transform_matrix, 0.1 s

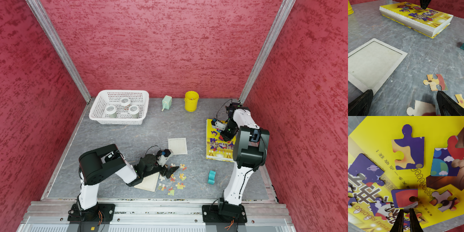R 371 -375 56, -1 0 -100, 75 -66 0, 8. L 248 -63 19, 49 -78 -40, -83 -55 6, 93. Camera -118 -66 866, 63 0 -78, 1 -100 1
right matrix: 0.665 0.747 -0.009 0.371 0.747 -0.665 -0.004 -0.375 -0.009 -0.004 -1.000 0.056; gripper: 0.008
left matrix: 0.263 -0.833 0.487 0.248 -0.304 -0.551 -0.778 -0.063 0.916 0.057 -0.398 0.019; gripper: 0.093

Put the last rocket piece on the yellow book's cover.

right matrix: 0.662 0.750 -0.021 0.374 0.750 -0.662 -0.005 -0.378 -0.018 -0.013 -1.000 0.049; gripper: 0.001
left matrix: 0.201 -0.838 0.508 0.253 -0.210 -0.543 -0.813 -0.071 0.957 0.057 -0.285 0.048
